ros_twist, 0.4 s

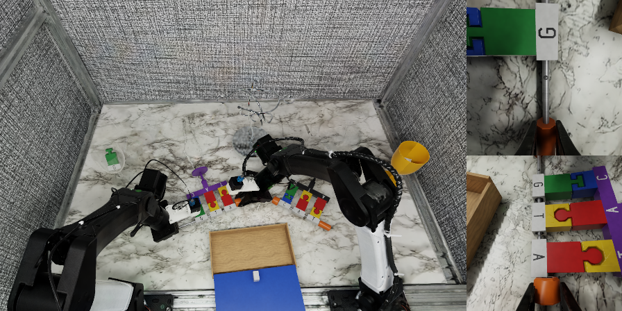R 298 19 22, -24 67 -70, 94 34 -1, 23. L 215 220 18, 8 -25 -96, -93 -36 1, 17. Camera -92 49 844, 57 -1 -82, -2 -100 0

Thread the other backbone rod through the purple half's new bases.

right_twist: {linear: {x: 0.000, y: 0.000, z: 0.000}, angular: {x: 0.00, y: 0.00, z: 0.00}}
right_gripper: {position: 0.000}
left_twist: {linear: {x: 0.007, y: -0.013, z: 0.000}, angular: {x: -0.01, y: -0.01, z: -0.01}}
left_gripper: {position: 0.000}
